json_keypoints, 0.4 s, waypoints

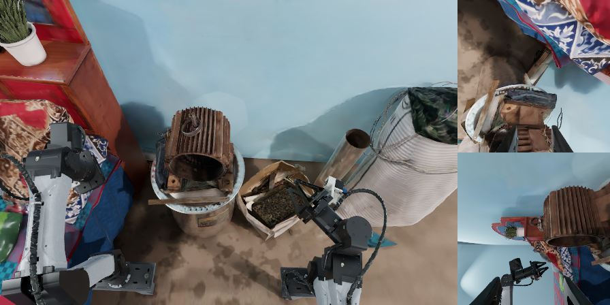R 204 -208 677, 74 67 7, 2 7 -100, 61. L 236 356 646, 35 8 -93, 79 51 34, 33. Camera -119 -26 1373, 52 0 -85, 3 -100 1
{"right": {"points": [115.0, -288.7, 669.0, 202.6, -211.0, 717.2, 204.4, -205.1, 636.8]}, "left": {"points": [194.0, 346.7, 757.8, 256.7, 369.6, 654.6, 214.7, 342.6, 636.7]}}

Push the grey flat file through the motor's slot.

{"right": {"points": [115.0, -288.7, 669.0, 202.6, -211.0, 717.6, 204.4, -205.0, 636.3]}, "left": {"points": [238.7, 305.1, 619.4, 272.3, 282.9, 503.3, 220.4, 274.9, 501.7]}}
